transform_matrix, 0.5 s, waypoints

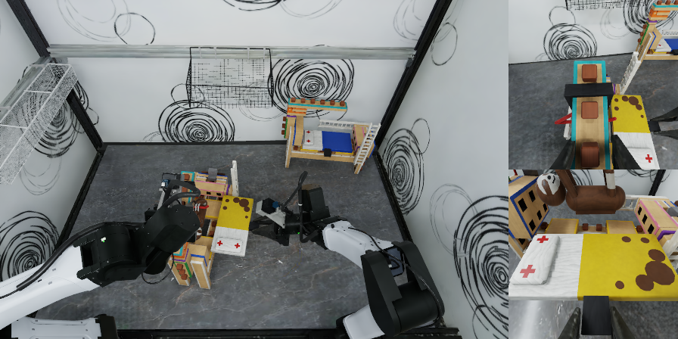R 283 -73 140, 15 90 -41, 99 -15 3, 24. L 236 103 322, 88 -10 -47, -12 -99 -1, 32. Camera -131 -49 897, 64 -2 -77, -1 -100 1
right matrix: 0.034 0.987 0.155 0.283 0.409 -0.155 0.899 -0.073 0.912 0.033 -0.409 0.140; gripper: 0.024
left matrix: 0.464 -0.118 0.878 0.236 -0.066 -0.993 -0.098 0.103 0.884 -0.013 -0.468 0.322; gripper: 0.032

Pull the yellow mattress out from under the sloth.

right matrix: 0.055 0.989 0.135 0.260 0.416 -0.145 0.898 -0.136 0.908 0.007 -0.420 0.130; gripper: 0.000
left matrix: 0.464 -0.119 0.878 0.237 -0.067 -0.993 -0.099 0.103 0.883 -0.013 -0.468 0.322; gripper: 0.000
